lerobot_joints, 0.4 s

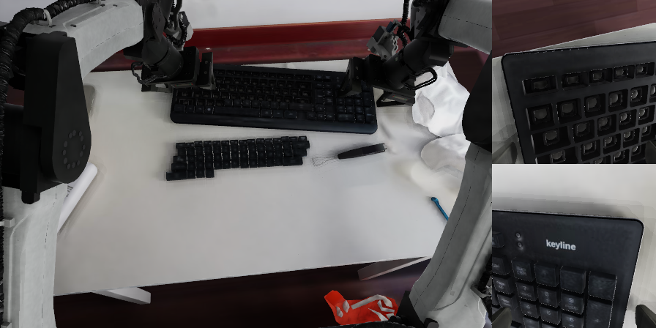R joints -16 135 100 -51 -19 -8, 457 -307 30, 16 29 -94, -10 -95 -31, 94. L joints -15 144 114 -46 16 -7, 506 45 32, 17 -34 -93, -20 -93 30, 94. Camera 55 -2 608, 42 -8 -90, -10 -99 4
{"right_j1.pos": -16.4, "right_j2.pos": 135.2, "right_j3.pos": 100.3, "right_j4.pos": -50.9, "right_j5.pos": -18.9, "right_j6.pos": -8.3, "right_grip.pos": 100, "left_j1.pos": -15.4, "left_j2.pos": 143.5, "left_j3.pos": 114.3, "left_j4.pos": -45.7, "left_j5.pos": 16.2, "left_j6.pos": -7.3, "left_grip.pos": 100}

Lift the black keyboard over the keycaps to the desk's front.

{"right_j1.pos": -13.6, "right_j2.pos": 134.9, "right_j3.pos": 100.0, "right_j4.pos": -51.5, "right_j5.pos": -24.1, "right_j6.pos": -7.4, "right_grip.pos": 100, "left_j1.pos": -17.9, "left_j2.pos": 143.3, "left_j3.pos": 114.3, "left_j4.pos": -44.6, "left_j5.pos": 20.0, "left_j6.pos": -8.3, "left_grip.pos": 100}
